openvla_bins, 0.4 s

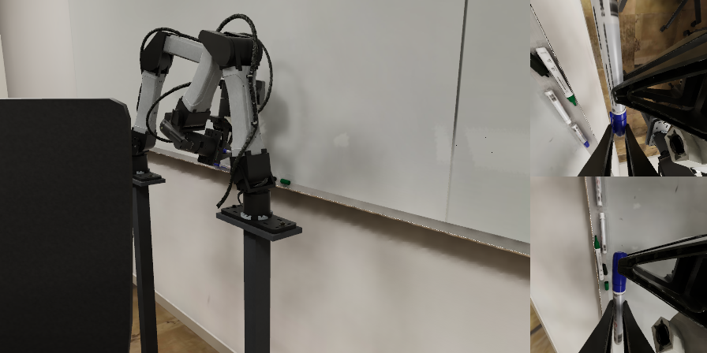R -103 -71 1345, 63 14 76, 26 -96 -4, 13. L -126 -93 1392, -14 97 20, -79 1 -61, 17. Camera 330, 0 -98 -22

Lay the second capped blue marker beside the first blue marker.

129 129 128 126 128 127 0 127 128 129 131 128 129 98
